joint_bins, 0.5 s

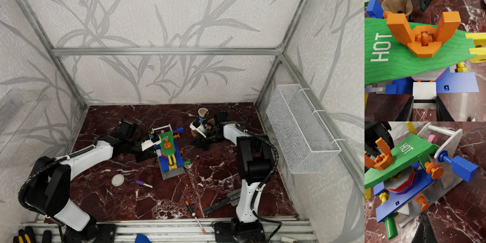R joints 6 113 74 -37 -59 -50, 373 -119 111, 4 87 -50, 91 -23 -34, 0. L joints -24 93 58 -22 32 39, 316 59 118, 20 -67 -71, -96 -28 1, 29. Camera -121 -72 892, 63 0 -78, -1 -100 0

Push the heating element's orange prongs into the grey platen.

142 149 152 107 120 117 0 127 128 128 129 129 128 0
